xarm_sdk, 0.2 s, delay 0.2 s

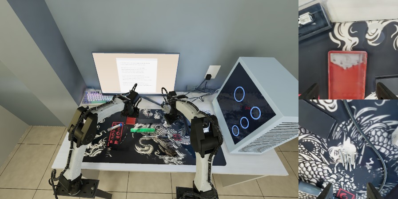R 400 -184 61, 5 4 -100, 59 -81 0, 44. L 440 92 48, 29 0 -96, 0 -100 0, 76. Camera -59 -62 837, 64 4 -77, 7 -100 1
right.set_servo_cartesian([399.5, -183.7, 61.1, -179.8, -3.5, 36.3])
right.set_gripper_position(398)
left.set_servo_cartesian([440.4, 92.2, 48.2, 180.0, -16.9, 0.0])
left.set_gripper_position(686)

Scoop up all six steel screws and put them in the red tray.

right.set_servo_cartesian([399.8, -183.6, 61.1, -179.8, -3.5, 36.3])
left.set_servo_cartesian([465.6, 33.1, 81.8, 179.0, -22.8, -17.9])
left.set_gripper_position(577)
